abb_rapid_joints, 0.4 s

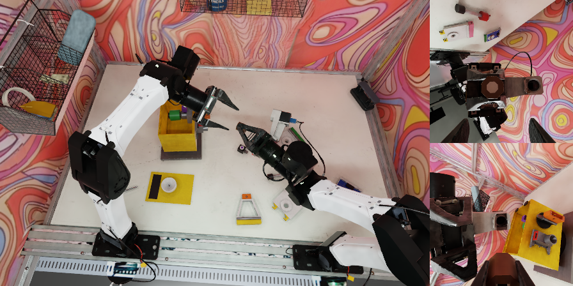R joints 38 79 29 51 -10 65, 306 -26 229, 66 75 2, 33 -27 -90, 23. L joints -23 107 104 -65 61 -84, 314 10 266, -18 -87 -45, 80 -40 46, 58. Camera -87 24 853, 48 3 -88, 6 -100 0
T_ROB_R: MoveAbsJ [38.1,78.6,28.8,51.5,-10.3,65.0], vmax, fine, tool0;
T_ROB_R: g_MoveTo 23.4;
T_ROB_L: MoveAbsJ [-23.2,106.6,104.0,-65.1,60.8,-83.6], vmax, fine, tool0;
T_ROB_L: g_MoveTo 58.0;

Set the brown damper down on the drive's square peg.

T_ROB_R: MoveAbsJ [38.3,76.7,28.5,54.1,-11.6,65.5], vmax, fine, tool0;
T_ROB_R: g_MoveTo 0.0;
T_ROB_L: MoveAbsJ [-23.1,106.3,102.8,-65.2,62.7,-83.9], vmax, fine, tool0;
T_ROB_L: g_MoveTo 57.6;
